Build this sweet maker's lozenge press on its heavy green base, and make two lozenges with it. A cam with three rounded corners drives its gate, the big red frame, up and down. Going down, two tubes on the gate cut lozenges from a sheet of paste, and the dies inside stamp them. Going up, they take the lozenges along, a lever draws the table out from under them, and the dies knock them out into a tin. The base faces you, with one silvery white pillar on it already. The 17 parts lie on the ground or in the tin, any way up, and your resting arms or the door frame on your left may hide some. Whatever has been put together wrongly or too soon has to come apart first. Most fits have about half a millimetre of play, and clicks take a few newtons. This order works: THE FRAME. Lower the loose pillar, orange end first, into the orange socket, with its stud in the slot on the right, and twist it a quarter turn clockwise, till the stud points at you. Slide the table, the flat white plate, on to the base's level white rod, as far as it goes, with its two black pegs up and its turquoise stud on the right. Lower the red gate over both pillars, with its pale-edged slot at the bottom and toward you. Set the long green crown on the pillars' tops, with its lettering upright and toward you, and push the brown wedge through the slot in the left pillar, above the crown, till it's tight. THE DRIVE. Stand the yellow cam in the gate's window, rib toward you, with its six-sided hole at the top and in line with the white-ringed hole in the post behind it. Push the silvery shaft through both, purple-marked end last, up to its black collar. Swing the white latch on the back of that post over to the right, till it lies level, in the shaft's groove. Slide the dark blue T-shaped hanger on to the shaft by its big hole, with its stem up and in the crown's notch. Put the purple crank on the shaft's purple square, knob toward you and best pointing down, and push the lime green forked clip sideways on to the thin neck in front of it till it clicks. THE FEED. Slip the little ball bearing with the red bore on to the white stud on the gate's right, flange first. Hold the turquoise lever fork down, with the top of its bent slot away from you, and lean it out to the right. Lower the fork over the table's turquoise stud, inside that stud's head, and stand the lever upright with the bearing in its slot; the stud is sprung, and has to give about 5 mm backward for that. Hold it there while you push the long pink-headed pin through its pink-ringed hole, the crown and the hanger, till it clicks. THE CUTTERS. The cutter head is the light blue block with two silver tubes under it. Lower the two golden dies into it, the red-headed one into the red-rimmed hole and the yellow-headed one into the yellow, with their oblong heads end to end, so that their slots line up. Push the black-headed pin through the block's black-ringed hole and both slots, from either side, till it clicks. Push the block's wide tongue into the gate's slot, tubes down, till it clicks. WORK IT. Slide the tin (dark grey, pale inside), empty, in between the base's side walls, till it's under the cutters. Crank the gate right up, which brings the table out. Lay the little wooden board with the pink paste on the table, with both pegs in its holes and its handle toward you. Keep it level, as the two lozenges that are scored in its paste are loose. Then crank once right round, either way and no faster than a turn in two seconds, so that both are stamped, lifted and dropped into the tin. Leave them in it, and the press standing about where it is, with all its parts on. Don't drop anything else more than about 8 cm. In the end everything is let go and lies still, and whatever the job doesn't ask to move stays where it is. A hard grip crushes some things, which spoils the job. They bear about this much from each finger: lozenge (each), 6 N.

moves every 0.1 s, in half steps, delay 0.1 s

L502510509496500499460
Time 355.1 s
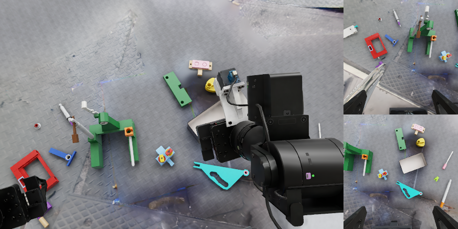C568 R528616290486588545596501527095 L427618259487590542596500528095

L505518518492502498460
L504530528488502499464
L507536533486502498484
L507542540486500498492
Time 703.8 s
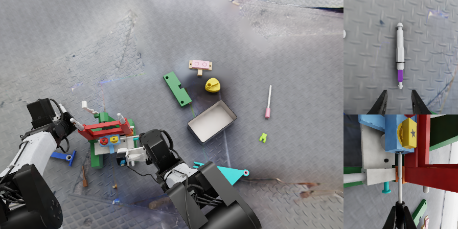C568 R475694309454565561489428568012 L406704323484588545578484561036

R501508511501506496490
R501508511501506496490
R501508511501506496490
R501508511501506498490
R501508511501506498490
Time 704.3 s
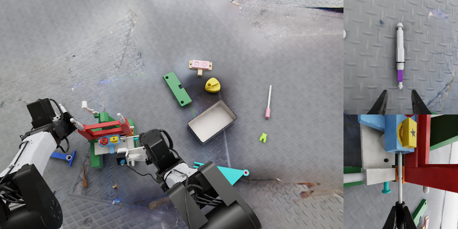C568 R475695309455565561488428568012 L406704323484588545578484561036

R501508511501506498490
R501508511501506498490
R501508511501506498490
R501508511501506498490
R501508511502506499490
R501508511502506499490
R501508511502506499490
R501508511502506499490
R501508511501506498490
R501508511501506498490
R501508511502506499490
R501508511502506499490
R501508511502506499490
R501508511501506498490
R501508511501506498490
R501508511502506499490
R501508511502506499490
R499508510502506499490
R497508510501506498490
R497508510501506498490
R495508509
R491506508
R490506507
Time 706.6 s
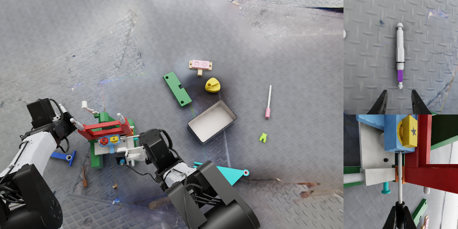C568 R475695309456565561488428568012 L406704323484588545578484561036

R488506507
R484504506
R480504505501500502490
R479502502
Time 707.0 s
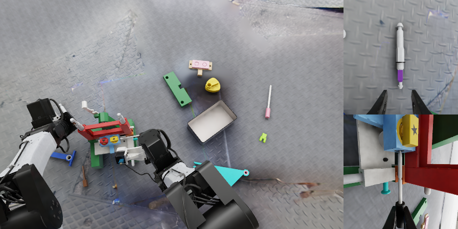C568 R475695310458566562489428569012 L406704323484588545578484561036

R479502502
R479500502
R480500503
R480502503
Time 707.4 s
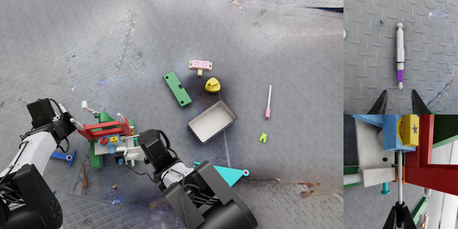C568 R475695310459566563489428568012 L406704323484588545578484561036

R480500503
R480500503
R480500503
R480500503
R480500503
R480500503
R480502503
R480500503
R480500503
R487500501502502501490
R494500498501508496490
R501498496502512492490
R506498493501514490490
R508498494500510492490
R513500498500508494490
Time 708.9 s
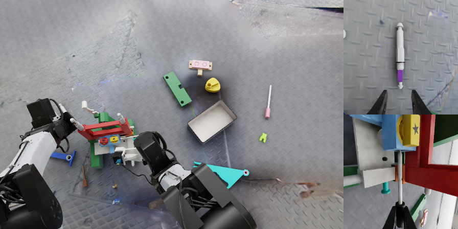C568 R475695309464566565489427568012 L406704323484588545578484561036

R517502499
R518502501
R513500499
R509500498
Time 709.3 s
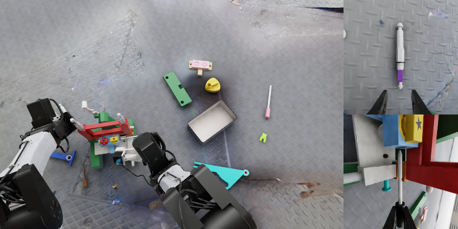C568 R476695309466567566489428568012 L406704323484588545578484561036

R505500497
R501500496
R499500496
R497500495
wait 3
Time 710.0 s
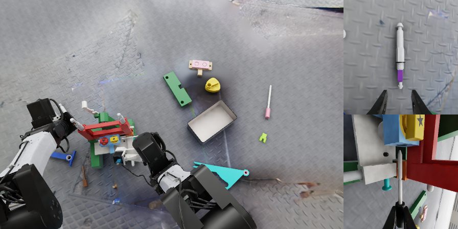C568 R477695309467567566489428568012 L406704323484588545578484561036

hold
R499498498
hold
hold
